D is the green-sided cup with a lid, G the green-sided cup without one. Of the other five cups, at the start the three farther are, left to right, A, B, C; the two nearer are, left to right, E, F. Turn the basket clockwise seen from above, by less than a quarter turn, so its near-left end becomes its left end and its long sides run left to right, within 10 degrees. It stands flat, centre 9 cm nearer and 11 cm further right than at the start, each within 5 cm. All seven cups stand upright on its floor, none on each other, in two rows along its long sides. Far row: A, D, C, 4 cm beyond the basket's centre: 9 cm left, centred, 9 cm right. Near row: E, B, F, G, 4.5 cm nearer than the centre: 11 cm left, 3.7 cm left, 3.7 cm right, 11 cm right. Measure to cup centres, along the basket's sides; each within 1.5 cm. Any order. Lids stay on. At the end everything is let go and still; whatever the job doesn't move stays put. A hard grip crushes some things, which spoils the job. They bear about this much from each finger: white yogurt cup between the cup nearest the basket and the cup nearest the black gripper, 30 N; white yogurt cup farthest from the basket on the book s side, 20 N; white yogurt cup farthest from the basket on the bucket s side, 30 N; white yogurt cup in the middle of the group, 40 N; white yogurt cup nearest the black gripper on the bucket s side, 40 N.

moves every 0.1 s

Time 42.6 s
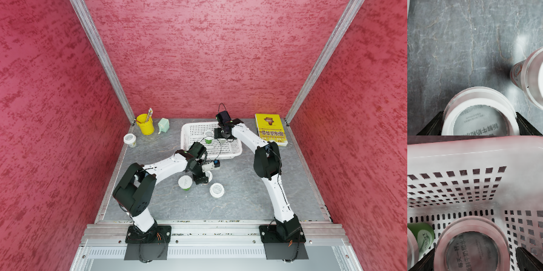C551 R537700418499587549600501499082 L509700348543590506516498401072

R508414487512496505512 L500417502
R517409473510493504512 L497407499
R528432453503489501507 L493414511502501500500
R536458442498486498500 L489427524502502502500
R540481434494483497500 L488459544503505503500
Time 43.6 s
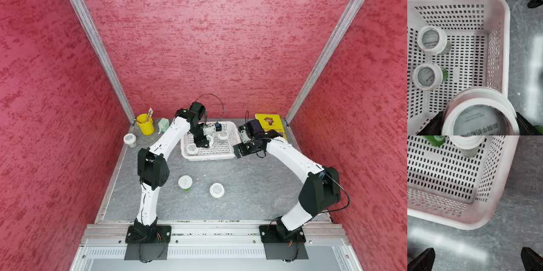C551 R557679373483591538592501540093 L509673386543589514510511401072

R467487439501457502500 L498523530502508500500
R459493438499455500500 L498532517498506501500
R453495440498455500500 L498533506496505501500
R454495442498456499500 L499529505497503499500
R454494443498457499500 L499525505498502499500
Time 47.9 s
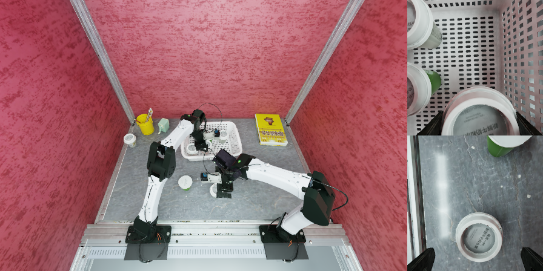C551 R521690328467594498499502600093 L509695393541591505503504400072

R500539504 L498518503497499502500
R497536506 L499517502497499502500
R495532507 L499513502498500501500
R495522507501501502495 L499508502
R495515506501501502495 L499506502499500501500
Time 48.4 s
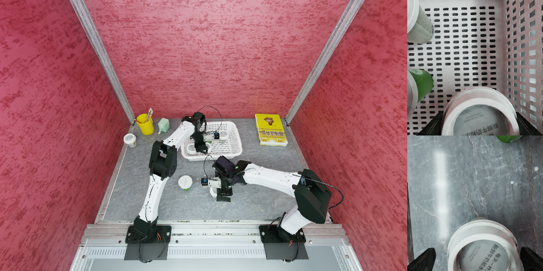C551 R522702328467594497499502600092 L509701393539592501503500400072

R497510505501501501494 L499503502499500501514
R498508504500501500494 L499503502499500501510
R500508503499501499494 L499501502500500501505
R501508502499501499494 L498501500
R501509502499501499494 L498502500
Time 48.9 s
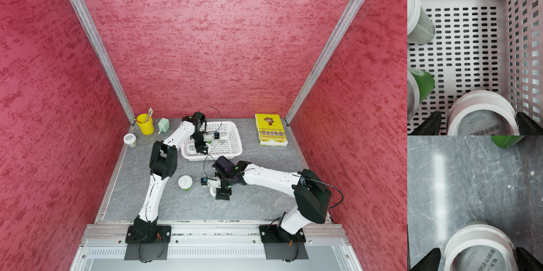C551 R520702328465594499499501600079 L509702393539592501503500400082

R501508502499501499494 L498502500
R502509502499501498494 L498502500
R502509501498501498494 L498502500
R503508501498501498494 L498502500
R503509501498501498494 L498502500
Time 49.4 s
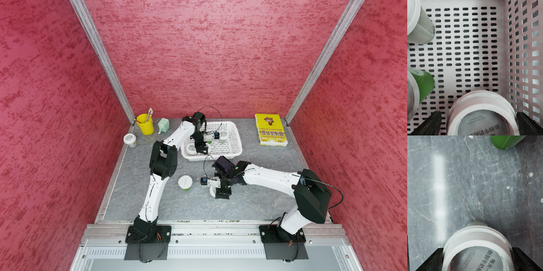C551 R520702329464593499499500600072 L509702393539592501503500400082

R503509501498501498495 L498502500
R503509501498501498495 L498502499
R503497501498501498507 L498488499501499500500
R503486501 L498473499503499498500
R503465501 L498448500508499496500
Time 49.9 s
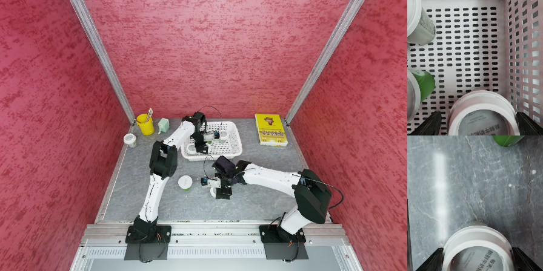C551 R521701328466594497499502600071 L509701393539592502503501400082

R500445503 L497424500513499493500
R499425504 L478416504511489493512
R503416501 L458421507507479494512
R508418510501501500500 L436449509499468497507
R513426519500501500500 L424476508492461499500
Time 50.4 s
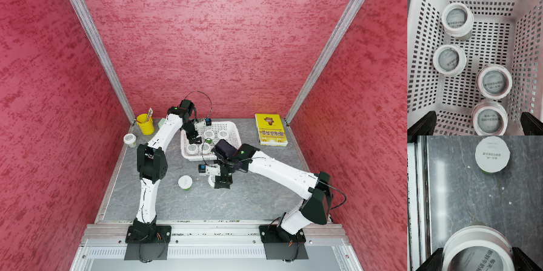C551 R517676331463593500498499600071 L499678397544588518518511402093

R517455542501501500500 L421495505488458500500
R518484559501501499500 L422500505489457501500
R517507569501499499500 L422496507494456500500
R512510573503497501500 L421491509498456500500
R506503575507496506500 L420486513503455500500
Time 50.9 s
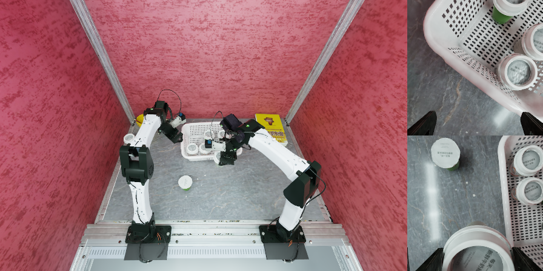C551 R524667358462592505503496600072 L464681400532591526570496428093

R503498576510496509500 L420485516505455501500
R502497574511495510500 L420488516506454502500
R500499575512496511500 L419489517506454502500
R499510565510496509500 L418489516506454502500
R498521555507496507500 L417488516507454502500
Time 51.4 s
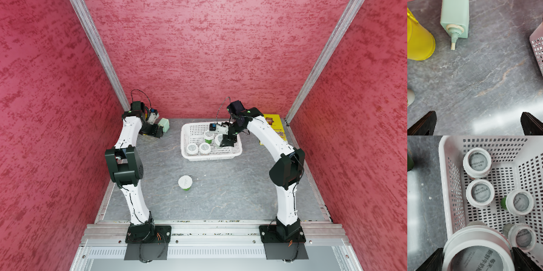C551 R527671386454588513502487599072 L432681405513591540597497476093

R496531538502497504500 L416490516506454503500
R495536527499497502500 L415491518506454503500
R495534516497498500500 L418500519505455504500
R496530512495499499500 L422511516503457503500
R497523510496500499500 L436521511502464503500
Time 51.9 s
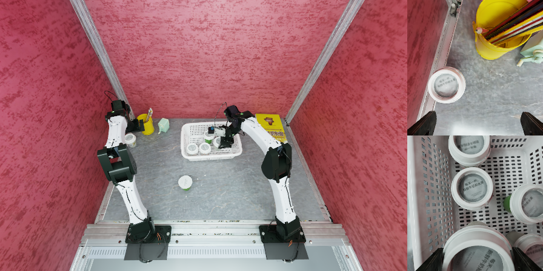C551 R526687393455589506499493600072 L403682410490589544596497528093

R498519509496500499500 L448525509502470504500
R500515504496500499500 L462520507503477504500
R500512504497500500500 L470515507504482505500
R500507503 L479508505503488504500
R500503503 L485505503502491504500
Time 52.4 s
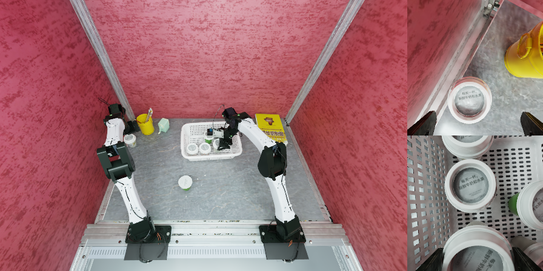C551 R526693394457590503499496600072 L392689412480589542588497547093

R500501503 L489503502501494504500
R500500503 L491502502501495504500
R500500503 L491502501501495504500
R500500503 L492502501500496503500
R500500503 L492503500500496503500
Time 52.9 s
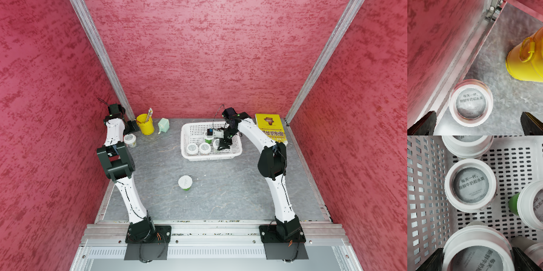C551 R525693394457590503499496600072 L392689413479588542587497549093

R500500503 L492502500500496503500
R500500503 L492502500500496503500
R500500503 L492502500500496503500
R501500502 L492502500500496503500
L492502500500496503500
L493502500500496503500
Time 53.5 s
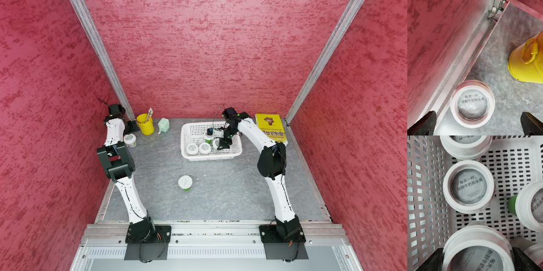C551 R525693395456590503499497600072 L391690413478588542587498550093

L495502500500497502500
L497501500
L498501500
L499501500
L499501500
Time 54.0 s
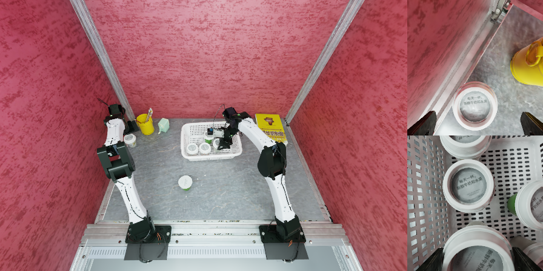C551 R526693395456590502499497600072 L390690413476588541586499552093

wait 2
R499506499499500499500
R498512498498500499500
R498518498496500498500
R498523497495499497500
R498522497495499498500
R499517496496500498500
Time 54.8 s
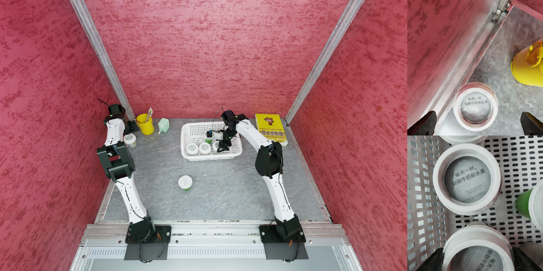C551 R526700395458591498499502600072 L390690413475588541585499552093

R499508496
R499503497
R499503497499500499514
R499503497499500499510
R499503497499500499505
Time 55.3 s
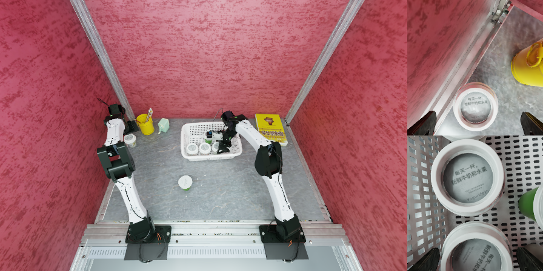C551 R525701395458591497499503600083 L390690413475588541585499552093

R499503497
R499503497
R499503497
R499503497
R500490497502500500500
R500477498505500502500
R501456499511500506500
R500433500517500509500
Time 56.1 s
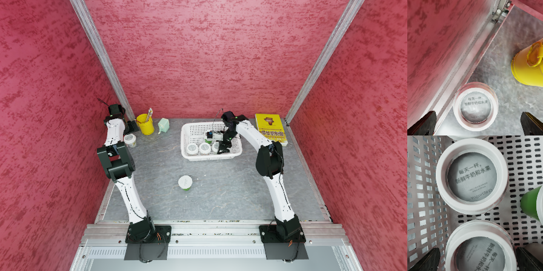C551 R526700394458591497499503600082 L390690413475588541585499552093

R489419492516502509512
R477418483513504508512
R465447465503507501507
R454474449495509495500
R453491441491512491500
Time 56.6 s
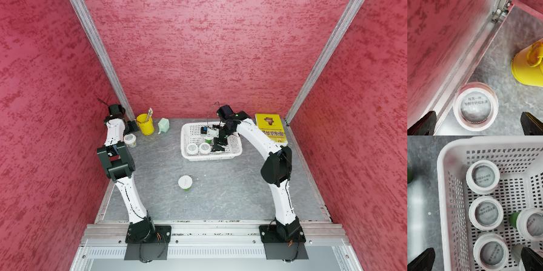C551 R513678382453588506501494600093 L390690413475588541585499552093

R458495441492515489500
R464493446495518489500
R466491449497519489500
R464489451500520493500
R462489452502519495500
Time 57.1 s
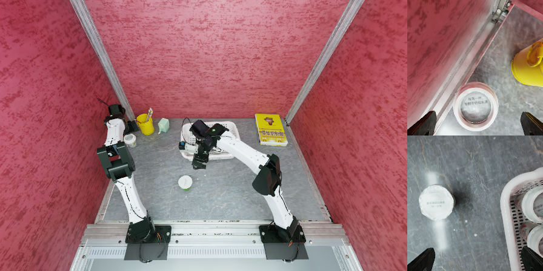C551 R495679359463593502511502599093 L390690413475588541585499552093

R467502457501519495500
R469508464501518494500
R477517477501516493500
R483527487500514491500
R494529494500511491500
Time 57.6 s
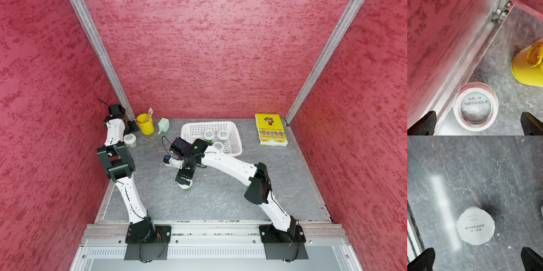C551 R480684341471596503524505597093 L390690413475588541585499552093

R498524499501509492500
R501512502502506495500
R501504503503504497500
R500500503504503498500
R500499504504502499500
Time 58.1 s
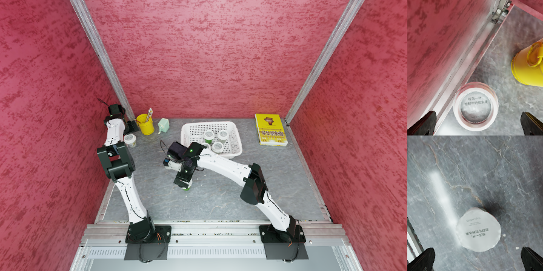C551 R480689340476597502529505596093 L390690413475588541585499552093

R500499503504502499500
R500500503504502499500
R500500503504502499500
R500500503504502499500
R500500503504501499500
R500500503504501499500
R500500503504501499500
R500500503504501499500
R500500503504501499500
R500500503504501499500
R500500503503501499500
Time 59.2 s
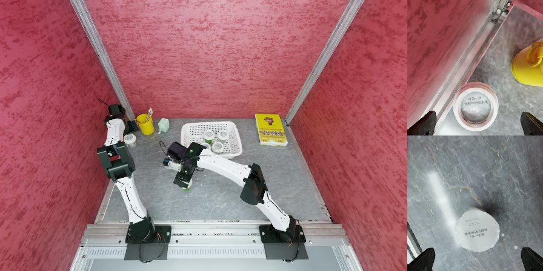C551 R480689340477597504530503595093 L390690413475588541585499552093

R500500502
hold
hold
hold
hold
R501510500
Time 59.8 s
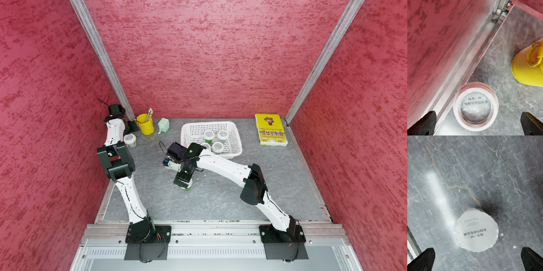C551 R480689341477597505530502595093 L390690413475588541585499552093

R502520500
R503532499
R500528501502500503500
R495515504503500506500
R491503506504500508500
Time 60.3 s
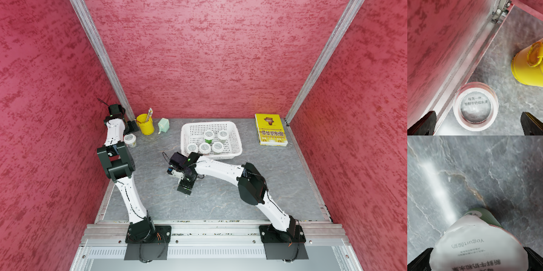C551 R484707339485599501531503595093 L390690413475588541585499552093

R489492507504500509495
R492489505504500507495
R495486504503500506494
R497484503503500505494
R498483502502500504494
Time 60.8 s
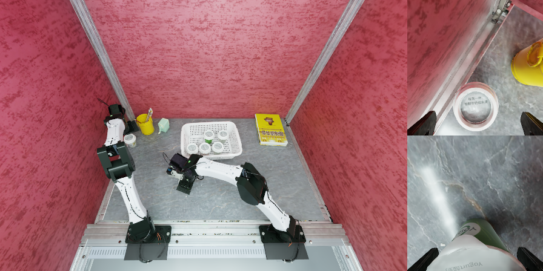C551 R481710340480598504530502595084 L390690413475588541585499552093

R498483502502500504494
R499483502502500504494
R499483502502500504494
R499483501502500503494
R499484501501500503494
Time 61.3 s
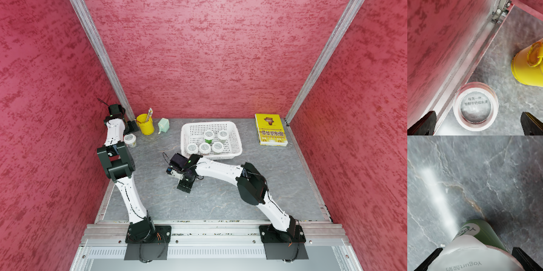C551 R481709340480598504530502595073 L390690413475588541585499552093

R500484501501500503494
R500484502501500503500
R500484502501500503500
R500484502502500503500
R500484502502501503500
R500473502502501503500
R500461502502500504500
R499440502504500508500
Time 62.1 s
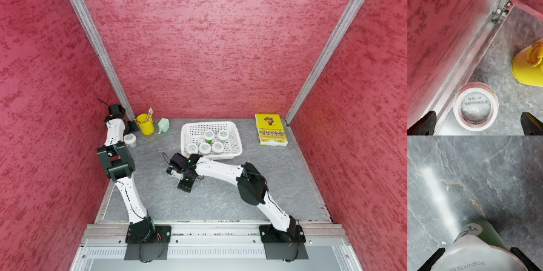C551 R481708340480598504531502595069 L390690413475588541585499552093

R497422502506500512500
R498405502508500516500
R497394503510500520500
R505396508510499518500
R514404513509499515500
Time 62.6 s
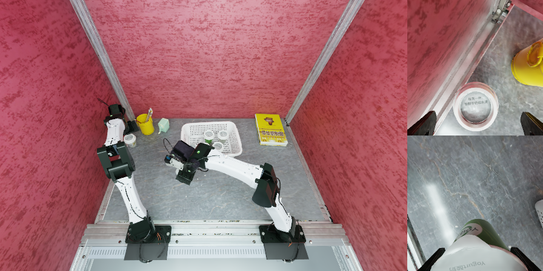C551 R480678341464592512531499595069 L390690413475588541585499552093

R533433528508497506500
R553461542507495499500
R566481552505493493500
R569488553503491492500
R565489547503488494500
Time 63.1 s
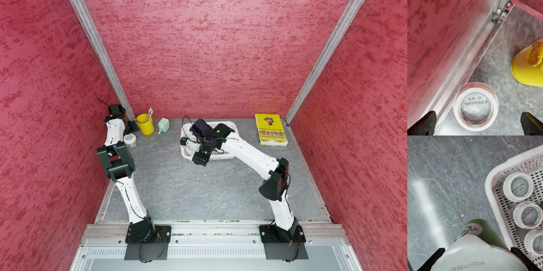C551 R501669360469593518530492595069 L390690413475588541585499552093

R560487543504486498500
R557486542505485501500
R557486543506484502500
R557486542507484503500
R556486542509484505500
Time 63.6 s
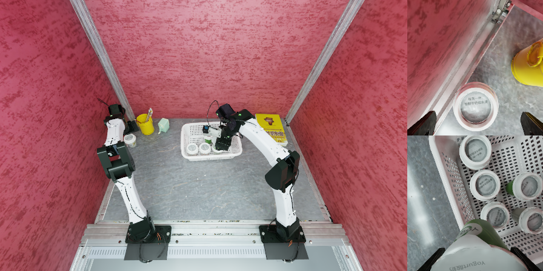C551 R526670381471594518521488597069 L390690413475588541585499552093

R552487541510484506500
R548489541510484507500
R535505534507485506500
R522520529503486505500
R506535518498489503500
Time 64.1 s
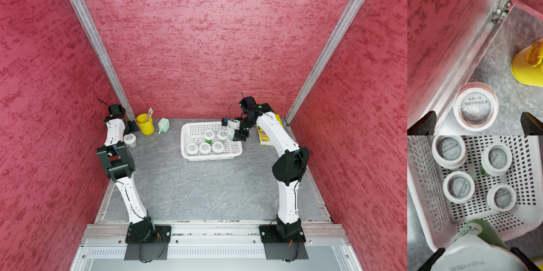C551 R546671395468592522513481597069 L390690413475588541585499552093

R497543509494491502500
R493540503492493501500
R494535502491495501500
R494527502493496502500
R495520501494497502500
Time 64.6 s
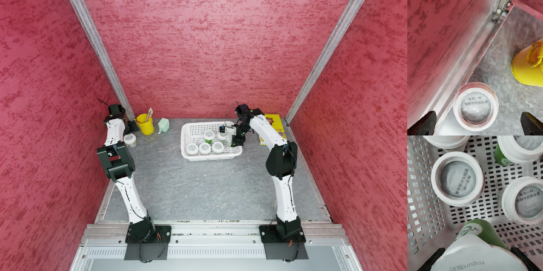C551 R546691398471595509508493599069 L390690413475588541585499552093

R495510499496497503500
R495505499497497503500
R495500499498497504500
R496497498499497504500
R496496497499497504500
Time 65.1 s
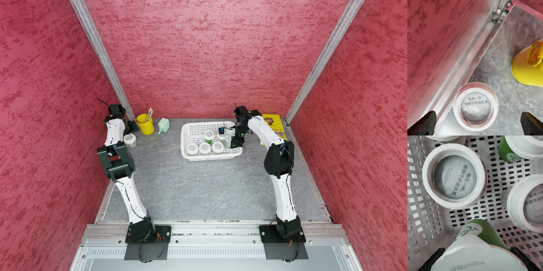C551 R546694398472596506507496600069 L390690413475588541585499552093

R496495497499497504500
R496495497499497504500
R496495497499498504500
R496495497499498504500
R496495497499498504500
R496495497499498504500
R496495497499498504500
R496495497499498504500
R497496498499498503500
R499496499
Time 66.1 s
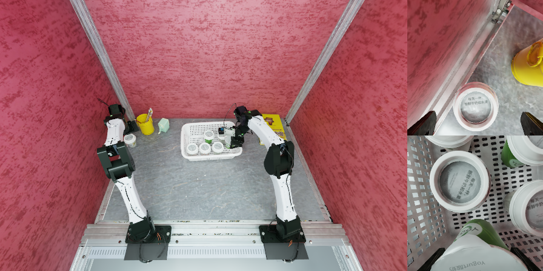C551 R545694398469595505506497600069 L390690413475588541585499552093

R499497500
R500498500
hold
hold
hold
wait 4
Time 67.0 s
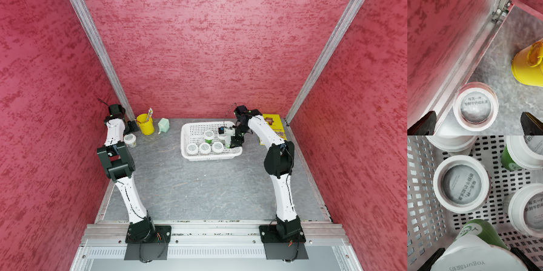C551 R544693398468595505505497600069 L390690413475588541585499552093

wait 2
R500503500500500497500
R501506501500500495500
R502511501500499492500
R505516501500499488500
R505519500499499486500
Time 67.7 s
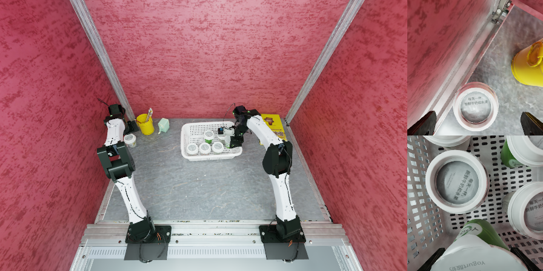C551 R544695399472596504504497600069 L390690413475588541585499552093

R505520499500498485500
R506518499500499486500
R507516499500499487500
R507512500500500490500
R507508501501500492500
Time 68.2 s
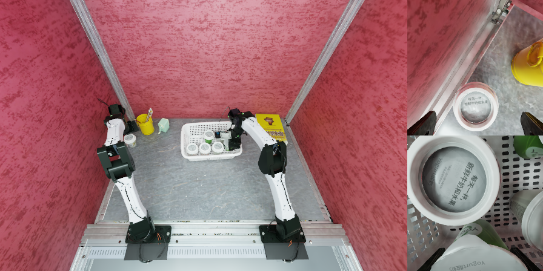C551 R544701398481598503501497600069 L390690413475588541585499552093

R506505500501500493500
R505503500501500494500
R504503500501500495500
R503503499501500496500
R503503499501500496500
R503503499500500496500
R503503499500500496500
R503503499500500496500
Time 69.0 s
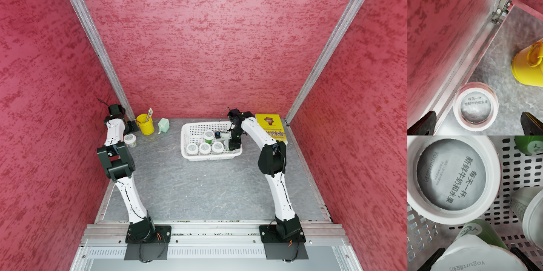C551 R545701398484599503501497600069 L390690413475588541585499552093

R503503499501500496500
R503503499501500496500
R503503499500500496500
R504503499500500496500
R503503499500500496500
R503503499501500496500
R503503499501500496500
R503503499501500496500
R503503499500500496500
R504503498500500496500
R503503498500500496500
R503503499500500497500
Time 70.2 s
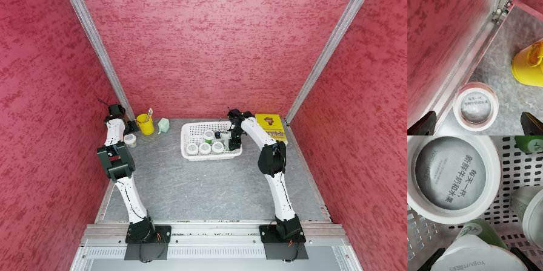C551 R545701399485599503501497600069 L390690413475588541585499552093

R502503499500500497500
R502503499
R502503499
R502503499
R502503499
R502503499 L500511500
R502503499 L500522500
R502502499 L500534500
R502502499 L499537503
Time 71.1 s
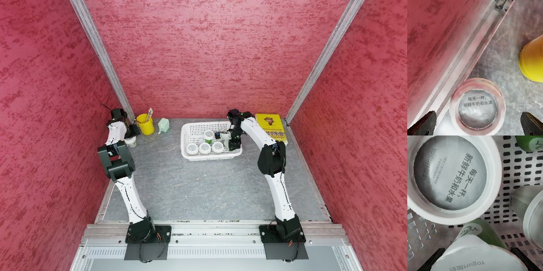C551 R545701399486599504501496600069 L390699411477589538585500552093

R502502499 L498530507503500502500
R502502499 L497524509504500502500
R502502499 L497513509504500502495
R502502499 L498507508504500502495
R502502499 L498501507503500502494
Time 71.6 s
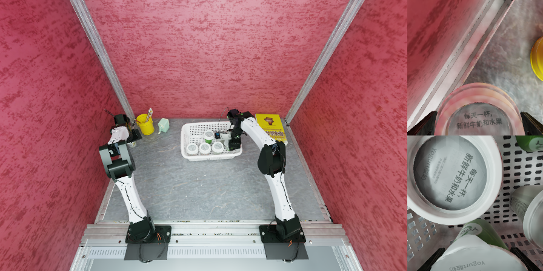C551 R545701399486599504501496600069 L390707411476589540585500552089

R502502499 L499501505502500501494
R502502499 L499500503502500501494
R502502499 L500501503501500501494
R502502499 L500501502501500501494
R502502499 L500500502501500501494
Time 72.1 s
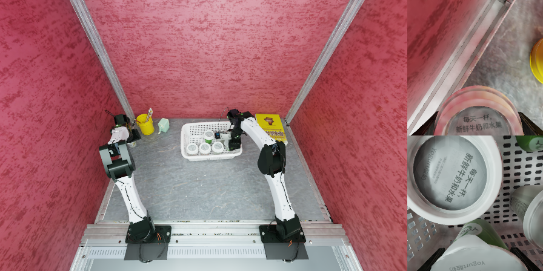C551 R545701399486599504501496600069 L390707412476588541585500552078

R501502499 L500500502501500501494
R501502499 L500500502501500501494
R502502499 L500500502500500501494
R502502499 L500500502500500501494
R502502499 L500500502500500501495
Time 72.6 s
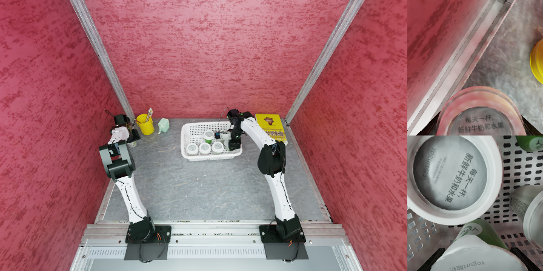C551 R545701399487599504501496600069 L390707412476588541585500552072

R502502499 L500500502500500501495
R501490499502501500500 L500489502501500501507
R501479499505501502500 L500477502
R501457499509501503500 L500456502502500501500
R501433501515501506500 L500436503504500502500
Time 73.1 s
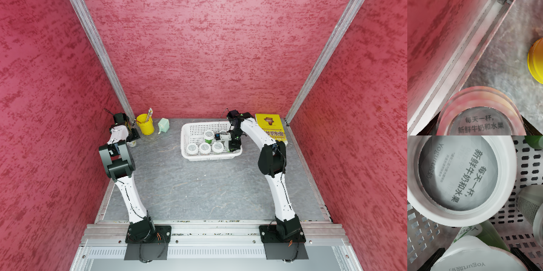C551 R546700397487599504500496600069 L390703412476588540585500552072

R501411500519501508500 L499417503507500503500
R501402494521501509500 L501406500509500504500
R502423472513501507500 L511400497510501504500
R505448450504501504500 L520397495510502504500
R504475435496501501500 L544421493507505502500
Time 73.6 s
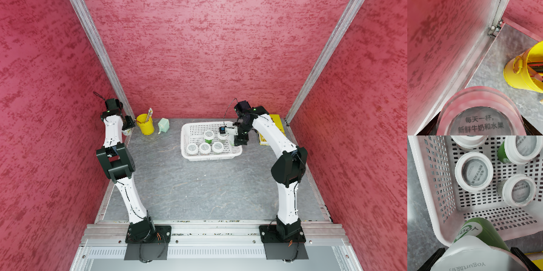C551 R548675387482597517501483599069 L390677415473584547586499551072

R503486431493501501500 L567447493505507500500
R504492431492502500500 L584472491501509498500
R505493431493502501500 L586483492499509497500
R504507440493503502500 L579484494501507498500
R502521447494503502500 L573481494503505499500
